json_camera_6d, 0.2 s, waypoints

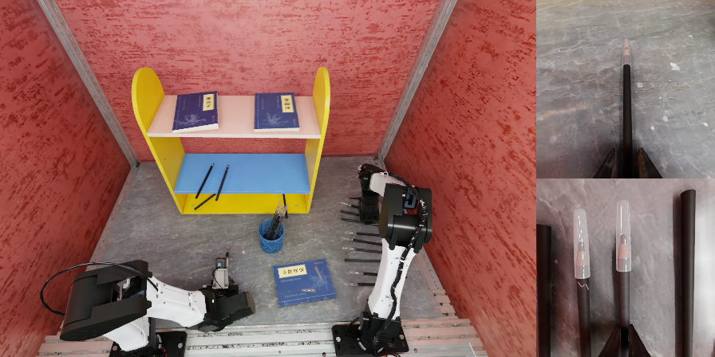R 381 167 973, 22 67 71, -21 74 -64, 7. L -141 329 828, -4 -17 98, 100 -1 4, 19. Camera 855, 0 -66 -75
{"right": {"position": [0.381, 0.167, 0.973], "rotation": [0.955, 0.008, -0.297, -0.206, 0.740, -0.640], "gripper": 0.007}, "left": {"position": [-0.141, 0.329, 0.828], "rotation": [-0.003, -0.985, -0.173, 0.999, -0.010, 0.040], "gripper": 0.019}}

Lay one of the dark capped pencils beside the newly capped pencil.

{"right": {"position": [0.375, 0.158, 0.947], "rotation": [0.967, -0.035, -0.252, -0.146, 0.734, -0.664], "gripper": 0.000}, "left": {"position": [-0.140, 0.319, 0.817], "rotation": [-0.003, -0.985, -0.173, 0.999, -0.010, 0.039], "gripper": 0.019}}
